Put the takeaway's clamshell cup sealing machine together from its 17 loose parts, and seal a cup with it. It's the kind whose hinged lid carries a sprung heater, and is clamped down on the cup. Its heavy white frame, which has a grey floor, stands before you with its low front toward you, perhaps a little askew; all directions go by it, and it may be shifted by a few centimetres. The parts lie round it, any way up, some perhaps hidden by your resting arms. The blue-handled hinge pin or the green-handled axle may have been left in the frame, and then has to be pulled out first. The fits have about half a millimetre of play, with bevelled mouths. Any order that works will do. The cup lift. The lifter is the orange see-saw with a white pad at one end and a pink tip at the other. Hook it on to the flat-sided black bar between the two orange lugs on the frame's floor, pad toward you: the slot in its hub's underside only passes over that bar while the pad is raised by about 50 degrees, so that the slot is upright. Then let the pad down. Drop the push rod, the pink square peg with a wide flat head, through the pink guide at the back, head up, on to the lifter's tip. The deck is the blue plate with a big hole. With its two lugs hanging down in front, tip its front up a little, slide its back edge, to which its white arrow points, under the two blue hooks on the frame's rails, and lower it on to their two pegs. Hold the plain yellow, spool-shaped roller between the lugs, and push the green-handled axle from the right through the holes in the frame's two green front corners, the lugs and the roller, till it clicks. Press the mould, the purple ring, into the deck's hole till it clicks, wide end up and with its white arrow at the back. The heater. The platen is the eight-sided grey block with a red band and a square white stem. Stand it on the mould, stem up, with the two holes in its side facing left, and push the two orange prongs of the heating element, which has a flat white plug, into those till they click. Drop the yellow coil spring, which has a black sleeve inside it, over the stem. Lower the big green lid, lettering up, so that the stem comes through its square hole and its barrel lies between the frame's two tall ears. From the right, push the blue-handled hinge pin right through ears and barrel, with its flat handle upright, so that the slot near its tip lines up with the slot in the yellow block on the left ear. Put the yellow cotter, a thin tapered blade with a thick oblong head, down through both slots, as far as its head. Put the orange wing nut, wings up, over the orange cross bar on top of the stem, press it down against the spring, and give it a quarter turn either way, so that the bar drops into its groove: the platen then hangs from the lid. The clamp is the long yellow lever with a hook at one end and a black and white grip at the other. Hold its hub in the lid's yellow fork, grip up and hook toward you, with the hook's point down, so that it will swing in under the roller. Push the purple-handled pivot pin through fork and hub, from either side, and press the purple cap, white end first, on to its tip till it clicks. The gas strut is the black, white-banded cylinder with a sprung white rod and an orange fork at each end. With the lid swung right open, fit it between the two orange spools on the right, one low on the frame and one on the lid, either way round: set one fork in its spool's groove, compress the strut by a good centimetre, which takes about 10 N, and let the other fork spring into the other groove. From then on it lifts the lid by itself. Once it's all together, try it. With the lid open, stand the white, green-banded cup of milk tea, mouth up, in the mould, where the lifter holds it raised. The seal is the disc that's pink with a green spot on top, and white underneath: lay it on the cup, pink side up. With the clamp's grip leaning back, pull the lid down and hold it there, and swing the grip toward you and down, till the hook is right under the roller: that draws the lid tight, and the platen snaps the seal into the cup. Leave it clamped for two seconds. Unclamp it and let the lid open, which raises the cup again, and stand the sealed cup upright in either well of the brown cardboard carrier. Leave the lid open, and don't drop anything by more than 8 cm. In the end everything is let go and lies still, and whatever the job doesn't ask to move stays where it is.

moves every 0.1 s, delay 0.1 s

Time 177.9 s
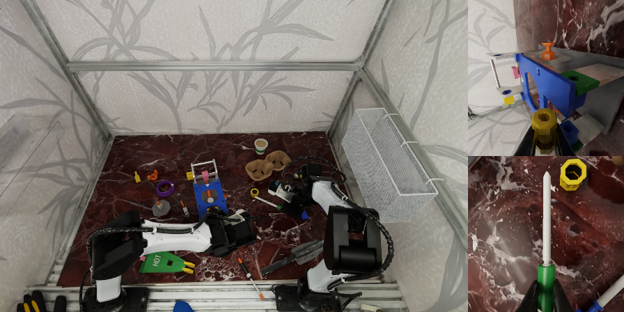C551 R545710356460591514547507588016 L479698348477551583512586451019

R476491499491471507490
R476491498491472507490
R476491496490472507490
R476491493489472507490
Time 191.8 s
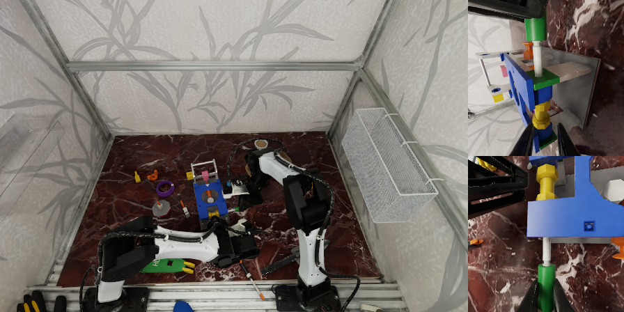C551 R504707353456583466474524594016 L481703342477551583511586451025

R493498498 L501494500
R493498498 L500496500
R494498498 L500497500
R493498498 L500497500
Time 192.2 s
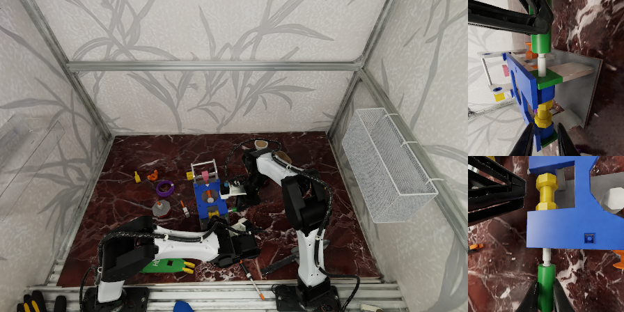C551 R502707353456583466475525594016 L481702342476550583512586451025

R493499498 L500498500
R494499499 L501498500
R493499498
R493499498
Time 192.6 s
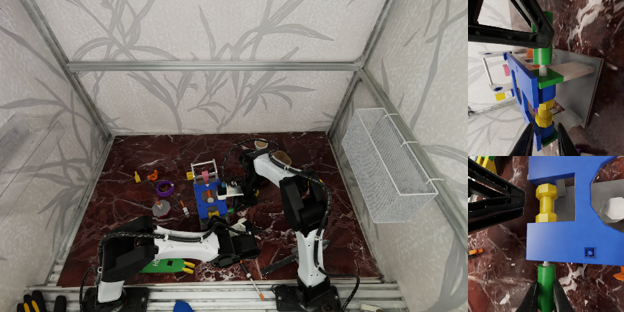C551 R500707352456583466474524594016 L481702342476550583512587452025

R494499499
R494499499
R493498499
R492498499
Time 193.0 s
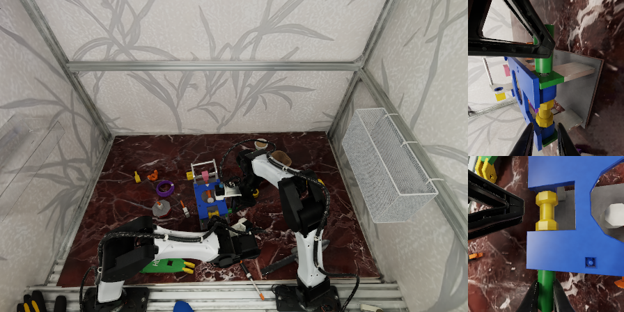C551 R498707352456583466475525594016 L481702342476550583512587452025

R490497498501499501490
R488496497501498502490
R487496497501498503490
R485495497500498504490
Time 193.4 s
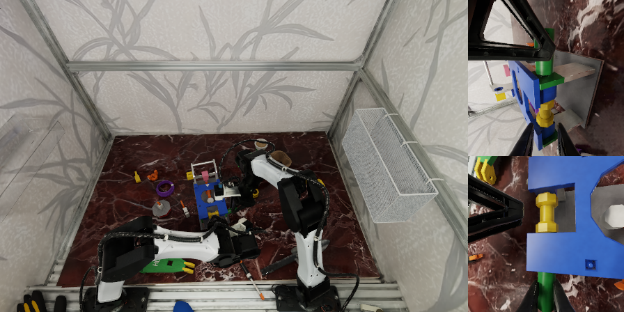C551 R497707351456583466475525594016 L481702342476550583512587452025

R483493496500497505490
R482493496500497505490
R481492495500497507490
R480491495500497508490
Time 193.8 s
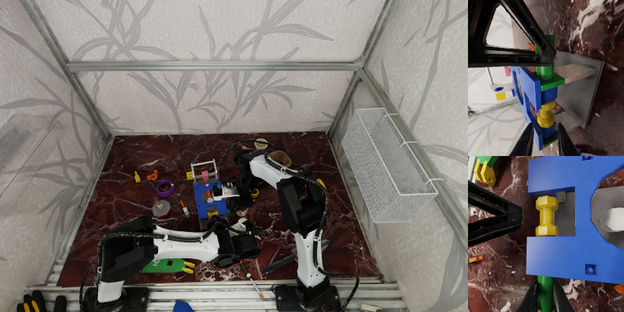C551 R496707351456583467476525594016 L481702342476550583512587452025

R480491495500497508490
R480491495500497508490
R480491495500497508490
R481491495500496508490
R481491495500496508490
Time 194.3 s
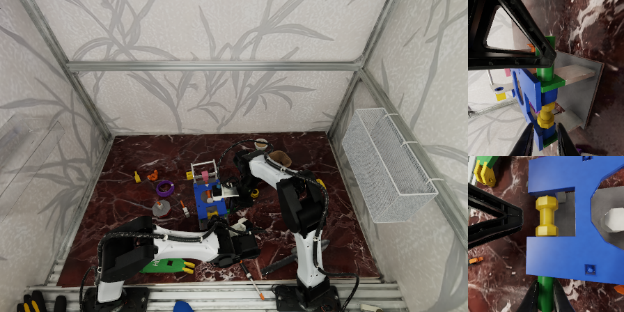C551 R496707351456583467476525594016 L481702342476550583512587452025

R481491495500496508490
R481491495500496508490
R481491495500496508490
R481491496500496508490
R483491497500497508514
R485492498501497507514
R487492499501497506512
R499496505503499501500
R504488509503499501500
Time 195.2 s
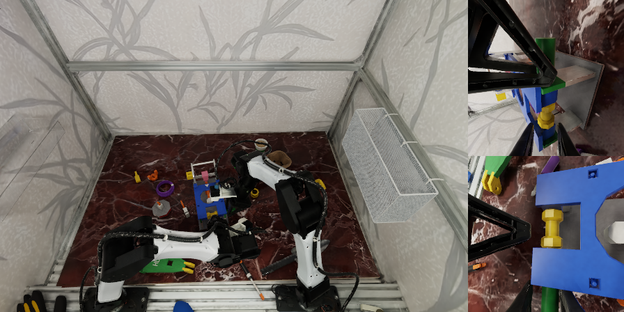C551 R493706349454581465474526593029 L481702342476550583512587452025

R509480512503499501500
R512472515503499501500
R514469515503499501500
R523471513504507503500
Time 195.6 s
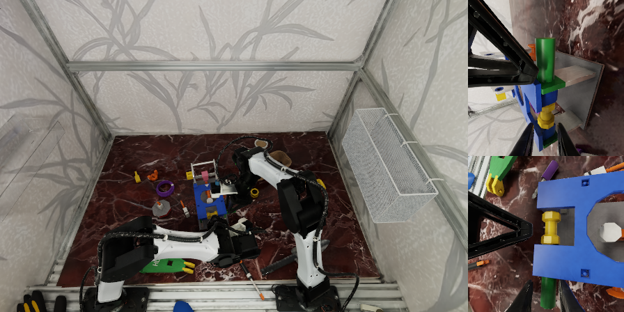C551 R494701351453581465473524593029 L481702342476550583512587452025

R533476508505514504500
R543478505507520505500 L501494494499499500500
R545479508510522506500 L502487488
R532485512509517504500 L502488488
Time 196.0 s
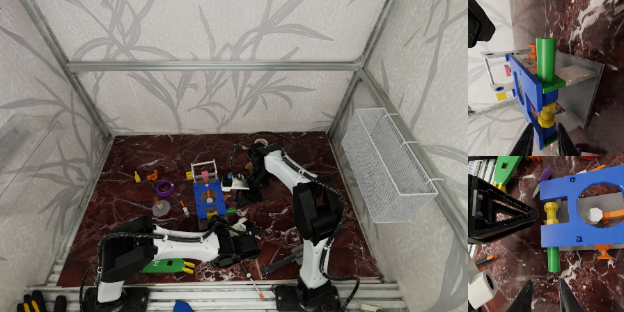C551 R503693352444579474484520597029 L482701341477550583513587452025

R530489514509516504500 L487484494494496497500
R532492513508517504500 L472480502489492495500
R532493509507516503500 L469480505487491493500
R533489511508516503500 L464483509486490494540
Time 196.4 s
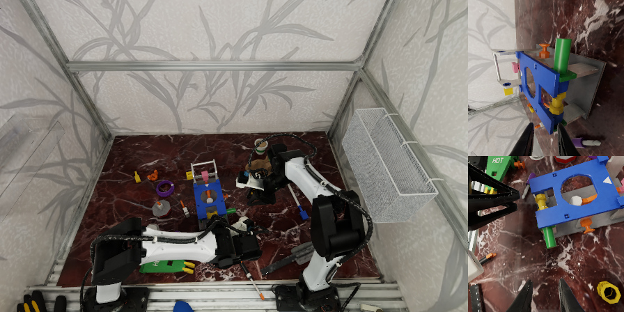C551 R513689352436576489500515599029 L481693339478553582519585450025

R529488512509515503500 L463490510485491496540
R530490509508516503500 L461494511483492496540
R524493508506513502500 L468498507485495498524
R523491509506513502500 L468500508485496498514
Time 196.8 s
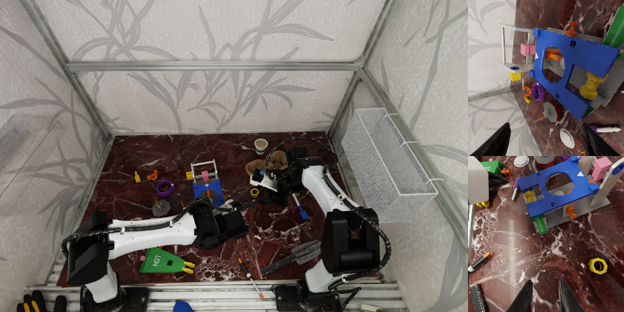C551 R521686353432573502513510599029 L472685344475561575532579447073

R524491509506513502500 L467503509484497498500
R528491508507516503500 L462503513483495498500
R524492508506513502500 L469505509485497498500
R521492508506513502500 L472507509485498497500
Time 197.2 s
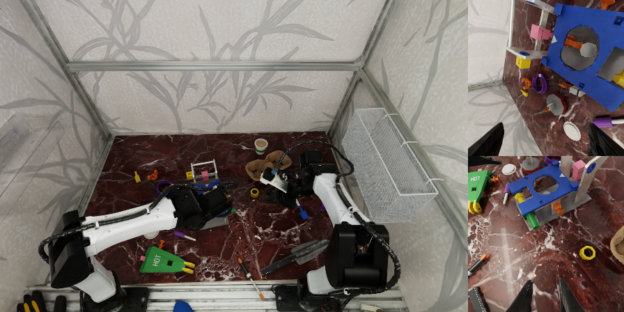C551 R528683353430570515528507596029 L459679350473570566543570443087

R521492509506514502500 L473508512484498496500
R524492508507516503500 L467507518483496495500
R521492508507513501500 L476506514486498495500
R519491509507513502500 L481505515486499493500
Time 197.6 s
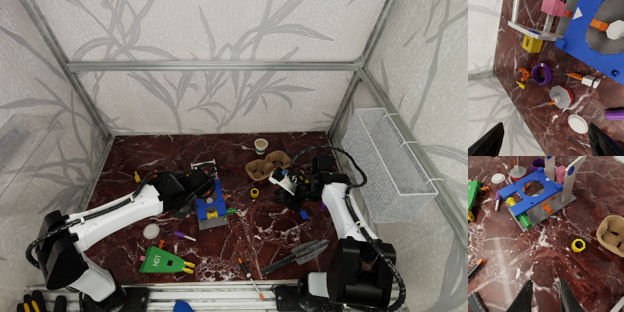C551 R533680352430566527539505592029 L448679355471577556550562440087

R519491510506515502500 L481507517485499491500
R522491509507518503500 L475508523484496489500
R518492510506514501500 L483510517487498492500
R516491510507514502500 L488519517485499492500
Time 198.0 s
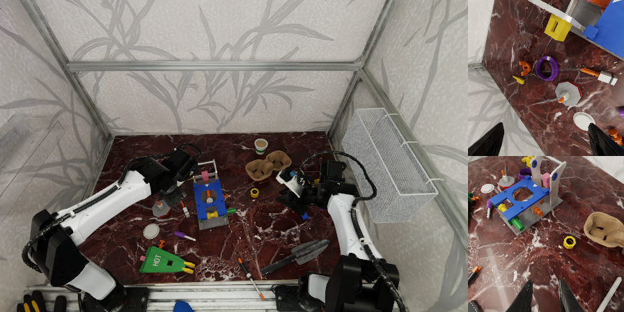C551 R537678352431562537549503587029 L440677361473583548558554439087

R516492511507516502500 L489528519483499491500
R518493510507518503500 L483531526482497490500
R517490511508520503500 L481535528482495489500
R516490514509520503500 L487537527483496488500
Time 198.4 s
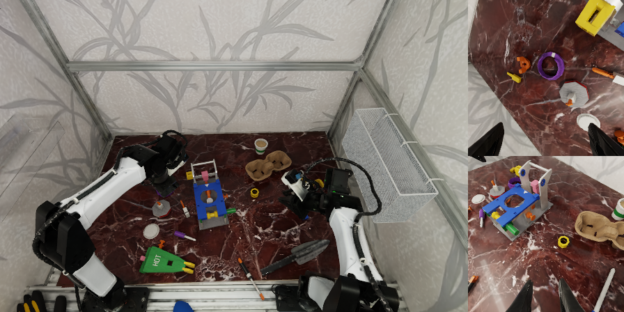C551 R539677351434557549561503579029 L430681369476590536567542439087

R515492514509521503500 L492539525483497487500
R515493516507517501500 L494544523483496486500
R516493518506513498500 L497544521483496486500
R516494519505510496500 L499543517485496487500
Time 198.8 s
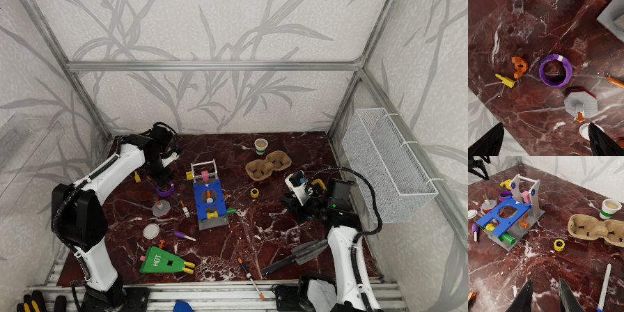C551 R539675350437550559570505571029 L424689378482596523576528442087

R516496517504508495500 L502537513487497488500
R515498515504508495500 L504533507488498489500
R515498515504507495500 L505529505489498490500
R512498513504506495500 L505528503489498490500
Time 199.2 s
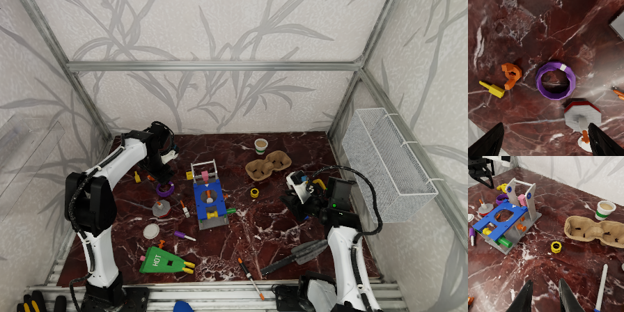C551 R540675352438549561572504569029 L423697383488598514581518444087

R510498509503504496500 L504527501490498491500
R507498506502503497500 L503526500490497492500
R504498503 L503524499491497492500
R501498502 L504523500491497492500
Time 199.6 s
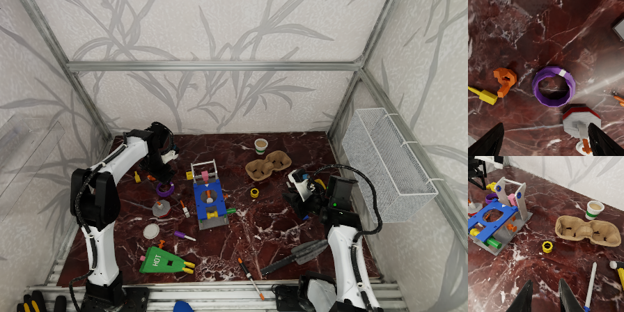C551 R543675354443550565575500566029 L423701385492599509582512445087

R500498501 L503524499491497492500
R499498500 L503523499492497493500
R499497500 L503521498493498494500
R499497500 L503518497493499494500
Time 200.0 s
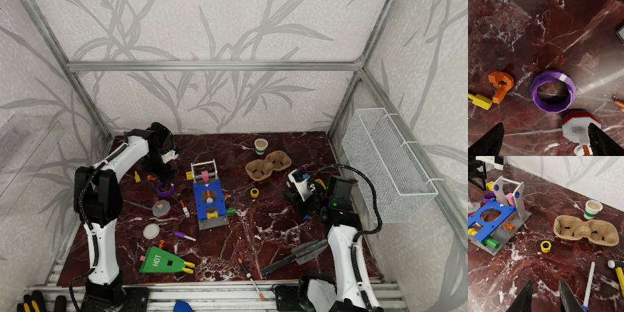C551 R543675354444550565576500565029 L423704386494600506584508446087

R499497500 L504515497494499494500
R499498500 L503515497494499495500
L503516496494499495500
L502516497494499495500
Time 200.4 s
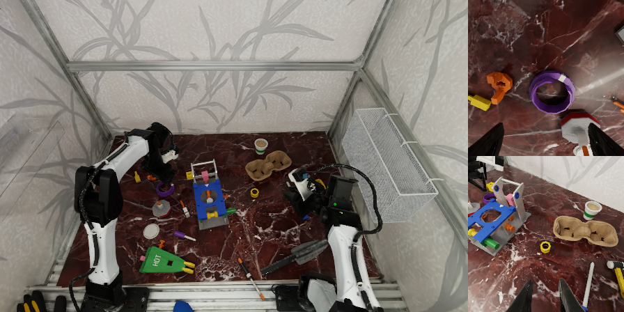C551 R543674355444550566576499565029 L423704386495600505584507446087

L502514497495499496500
L502509498497500497500
L503502499
L502499499
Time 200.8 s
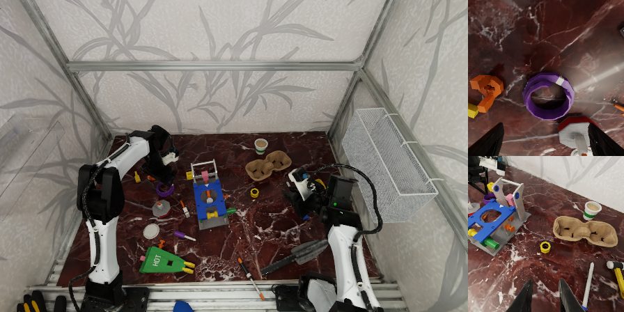C551 R543674355444550566576499565029 L423708385498600500585502447087

hold
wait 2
L500509499500498500500
L500516499
L500522499500496500500
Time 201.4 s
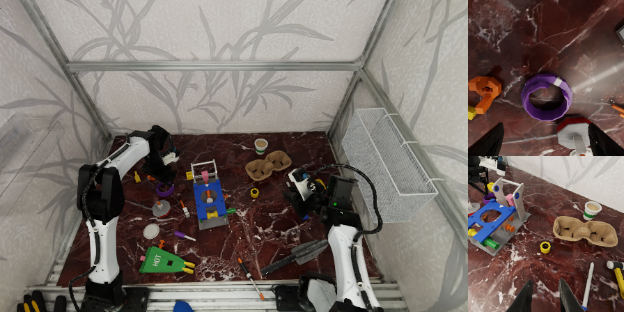C551 R543674355444550566576499565029 L424709385499600500585501447087

L500518499500496500500
L500517501500496500500
L500517501500497500500
L500518500
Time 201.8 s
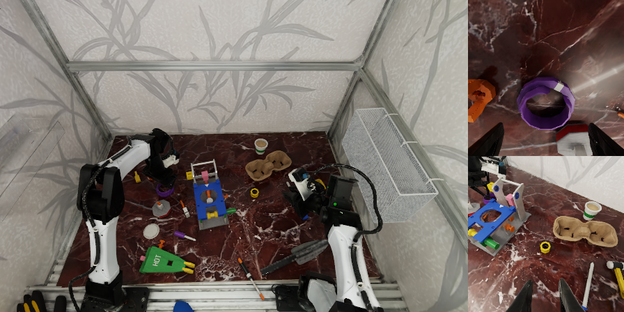C551 R543674355444550566576499565029 L424712385500600501586501449087

L500519499
L500518499
L500518499
L500518498
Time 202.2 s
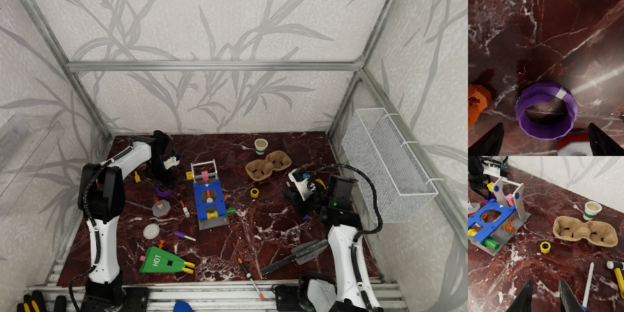C551 R543674355444550566576499565029 L424715385500600501586501450087

L500515498
L500512498
L500509499
L500509498
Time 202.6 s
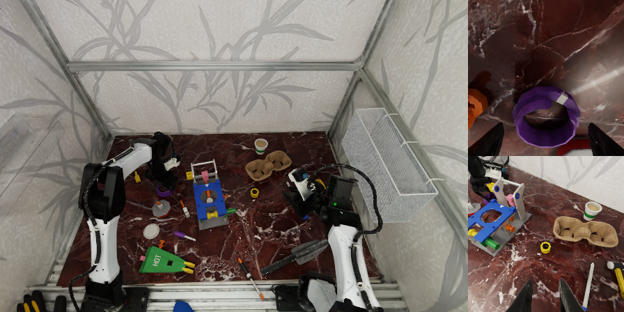C551 R543674355443550566575499566029 L424717385500600501587501450087

L500509498
L500508497
L500505498
L500502499
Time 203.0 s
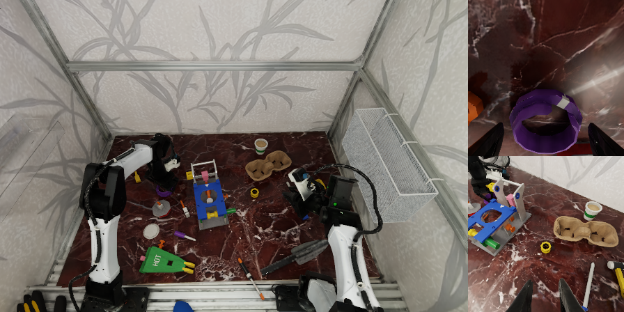C551 R543674355443550566575499566029 L424719384499600500587500451087

hold
hold
L500500500500500500460
L500500499500500500460
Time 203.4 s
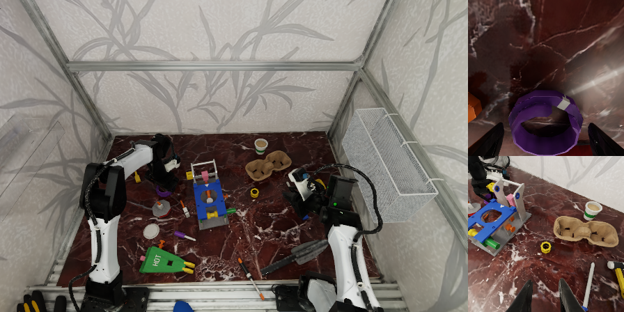C551 R543674355443550566575499566029 L424720384499600500587500451087

L500500499500500500460
L500500499500500500460
L500499500500500500460
L500500500500500500460
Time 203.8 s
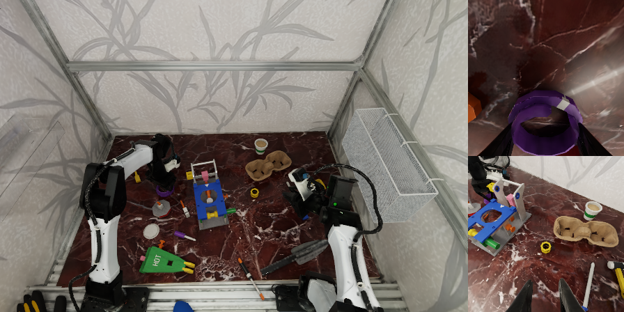C551 R543674355443550566575499566029 L424720384499600500587500451063

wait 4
R494498499498495506500 L500490499
R489495499497489512500 L500480499
R478489500495484517540 L500470498499499496490
R469485499495482520540 L501460499499498492490
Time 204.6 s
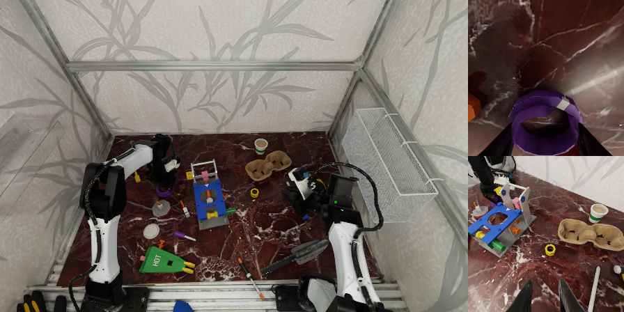C551 R541673355437548562572505569039 L424719384500600499587500451063

R460481497495481520540 L502451497499496485490
R453476495496481521526 L503446493499495480490
R464479497497486516516 L503452492499496482490
R466480499497488516500 L509448490500496481490
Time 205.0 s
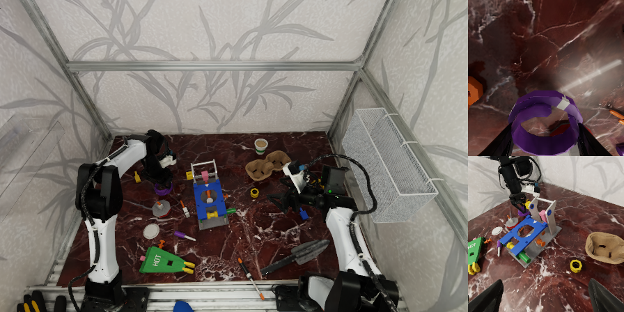C551 R531670355419538545556522580092 L423712382512599494589487457063

R465478501497488517500 L514447488500497479490
R468480502498489515500 L514451488500498481490
R466479502497488516500 L515447487501497479490
R464478502497487517500 L518444485501497477490
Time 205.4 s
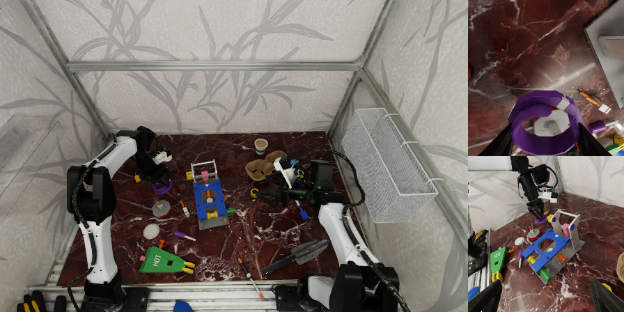C551 R520665355410527534541533585093 L426704379528596491588471462063

R468482501497489514500 L517449487501498479490
R467483501496488515500 L521447484500497478490
R466484500495487517500 L525447481499496476490
R472489500496489514500 L522453484500497479490
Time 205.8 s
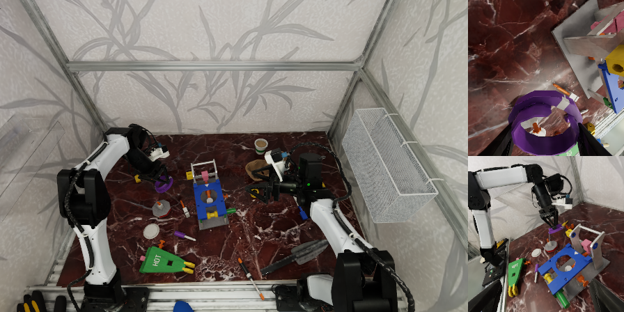C551 R509659355403514521525541588093 L430695375545589491583455467063

R473489499497489515500 L525451482500496478490
R473484499498489516500 L528452479498495476490
R476486498500491513500 L524459482498496479490
R486488497501495509500 L528457482498495477490
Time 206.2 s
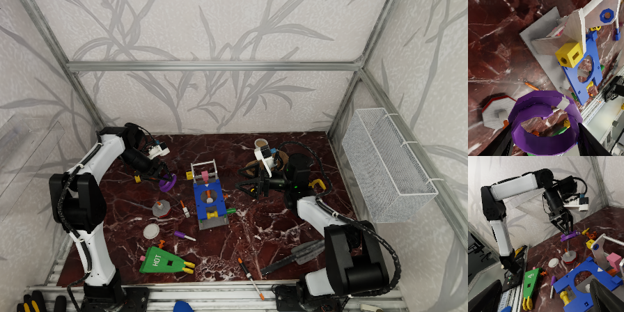C551 R500658356400502507507550586093 L436686371560579491575440472063

R496486496503499506500 L532454482498494475490
R500490496503501504500 L528459484499495478490
R500497498501502502500 L533456486500495477490
L538455486500495475490
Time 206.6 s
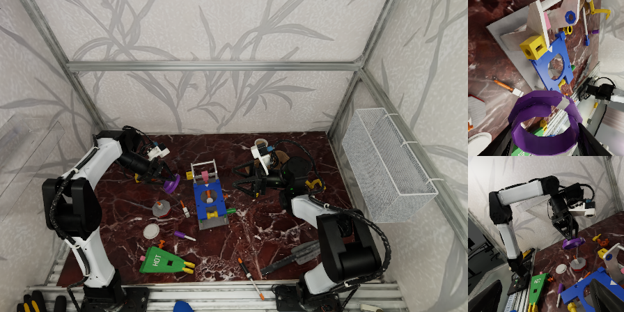C551 R498654355400496501499548588093 L442679366574567491565426481063

R500503500 L535460487501497477490
R500503501 L537458489501496476490
R499501502 L539456491501495474490
R499499502 L534460492502496477490
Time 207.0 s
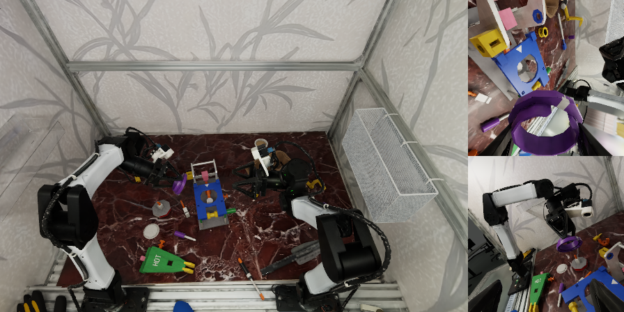C551 R498655354400496502499549587093 L451674362583555493554417486063

R499499502 L538457492502496474490
L540455495503495472490
L533459496503496476490
L537454498505497474490
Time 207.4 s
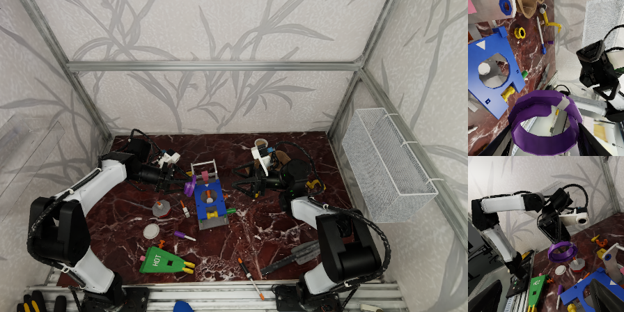C551 R497655355400495504501549587093 L461671358592539497539408495063

L536451502506497473490
L532456499506498476490
L532453498507499476490
L528451498509498476490
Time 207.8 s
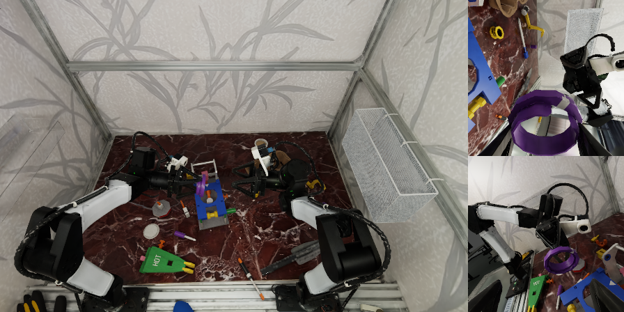C551 R497655355400495504501549587093 L472669356598522502521402504063

L524451498511498478490
L519455500511497480490
L515461502511497484490
L511468503509496485490
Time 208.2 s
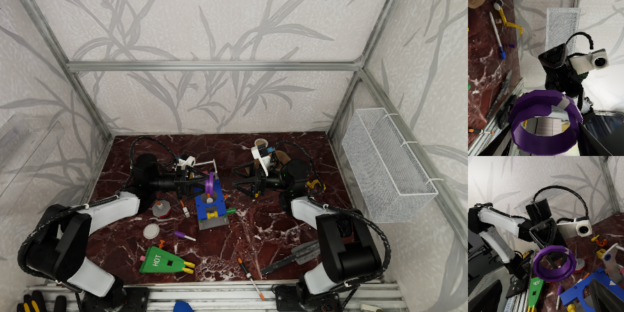C551 R497655355400495504501549587093 L479663354600505503505400505063

L510472502508495485490
L510475501507495484490
L510476501507495484490
L508473501508495484490
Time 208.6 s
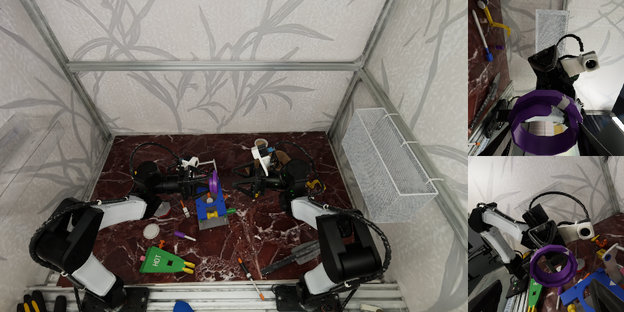C551 R497655355400495504501549587093 L482662354600496506495400507063

L504472501509495487490
L501473501510496490490
L499476501510496492490
L500480501509497494490
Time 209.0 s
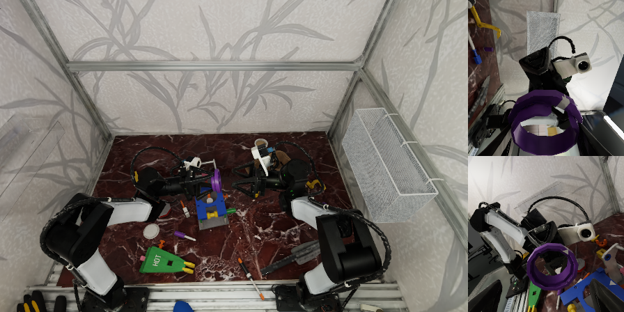C551 R497655355400495504501549587093 L484660355599489508488401507063

L500482501508497495490
L500484501508498496490
L500485501507498496490
L500488500506499497490
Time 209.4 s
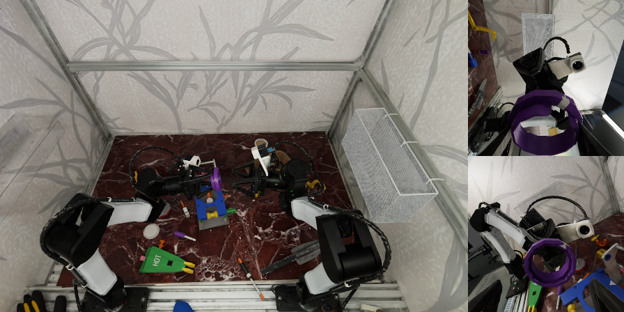C551 R497655355400495504501549587093 L484658355599486509486401504063

L500490500504499498490
L500493501503500499490
L500494501
L500495501
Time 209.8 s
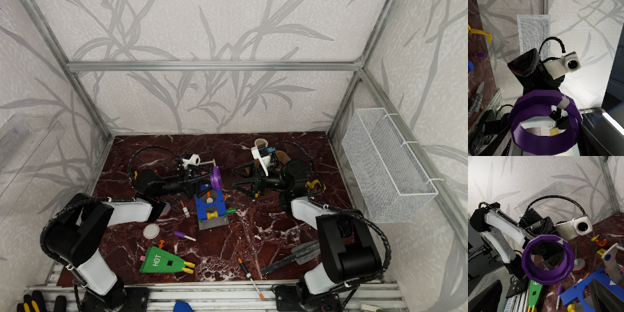C551 R497655355400495504501549587093 L484656355598484510484401500063

L500497500
hold
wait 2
R492500501
R485500501500500501500
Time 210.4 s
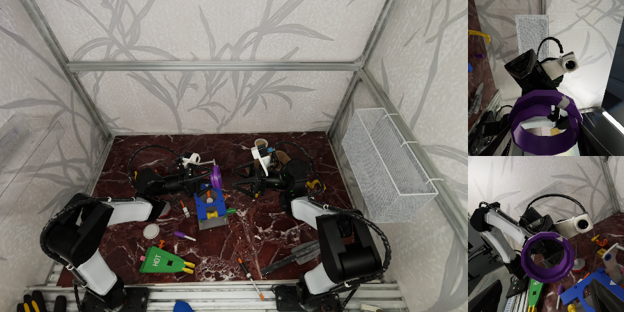C551 R497655355400495504501549587093 L484655355598483509483401499063

R481500503
R486499507501503501500
R489500511501504501500
R490500513500505501500
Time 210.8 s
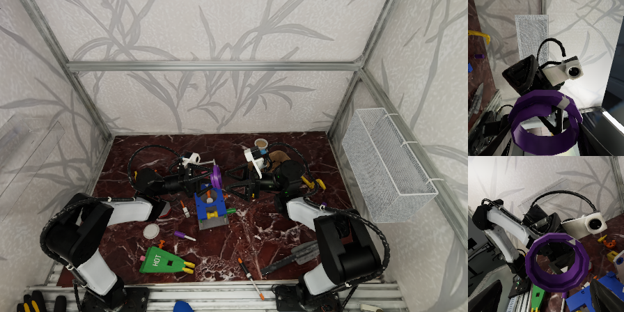C551 R493655352400495500498549587094 L484655355598483509483401499063

R489500513500504501500
R490499513500504501500
R490499513500504501500
R490498513500503501500
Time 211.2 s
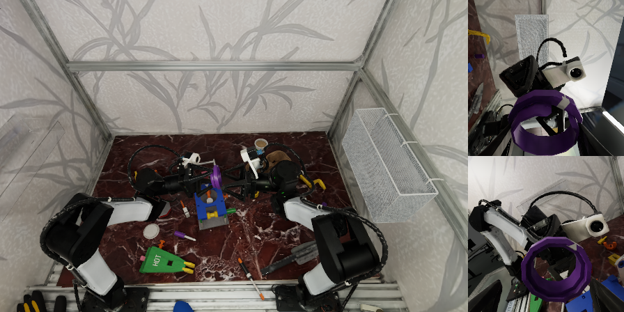C551 R489655352400494501498548587094 L484655355598483509483401499063

R490499512500503501500
R493499512
R495499510
R498499511500503500500
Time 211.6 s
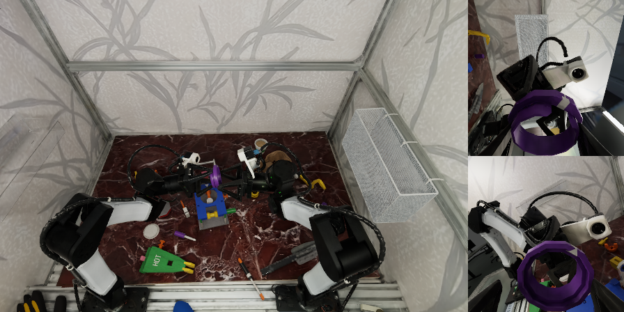C551 R487655353400494502498549587094 L484655355598483509483401499063

R498499511500503500500
R498498511
R498498511
R499499508
